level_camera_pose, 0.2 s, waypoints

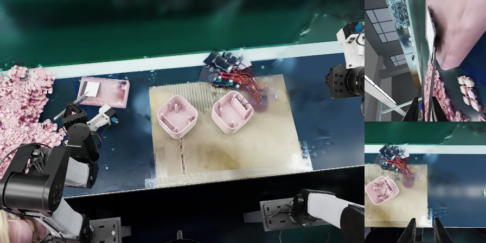R 348 653 317, -6 88 46, 99 1 11, 26. L -334 890 336, -43 26 86, -3 95 -30, 19. Camera 958, 0 95 31, 100 0 0
R587663329494588546599501511026 L416722334457526586497595470019

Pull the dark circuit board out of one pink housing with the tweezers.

R587663329494588547599501511026 L417724334457527586497595468022
